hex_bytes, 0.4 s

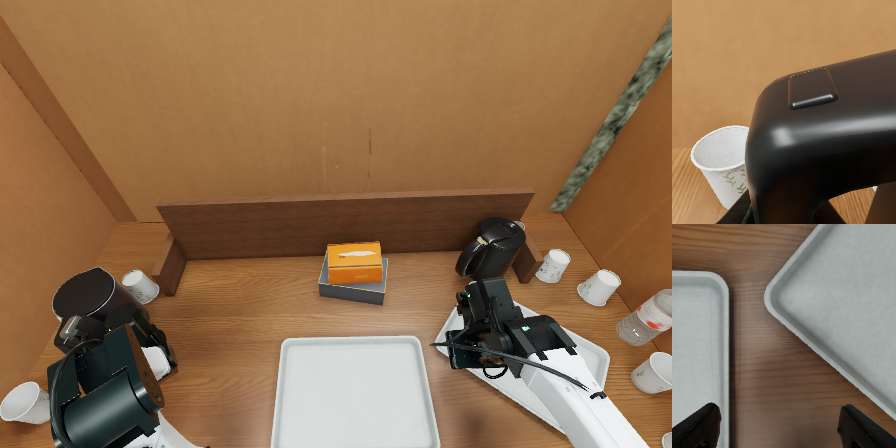R 253 667 268, 0 95 32, 100 -1 3, 54. L -567 674 271, -99 16 -4, -3 6 100, 17. Camera 820, -1 73 69, 100 2 0

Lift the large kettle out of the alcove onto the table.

80080080080080080063083B7E782E81A8187E2F91
